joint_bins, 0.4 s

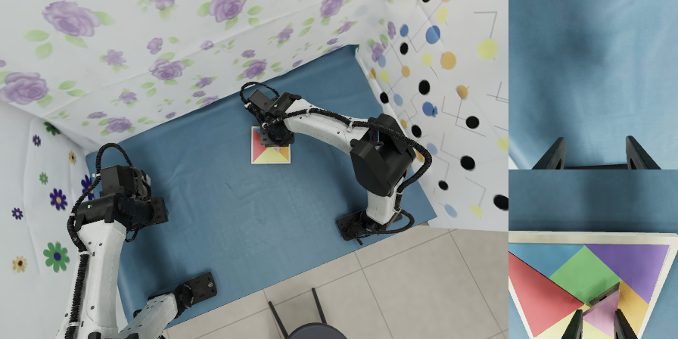R joints 28 121 86 -56 0 48, 343 -126 29, -1 0 -100, -34 -94 0, 27. L joints -6 87 61 -65 0 0, 247 286 102, -1 1 -100, -10 -99 -1, 52. Camera 141 25 807, 18 -7 -98, -36 -93 0

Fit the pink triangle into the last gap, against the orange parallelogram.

127 129 127 129 129 129 62 128 128 128 128 128 128 144
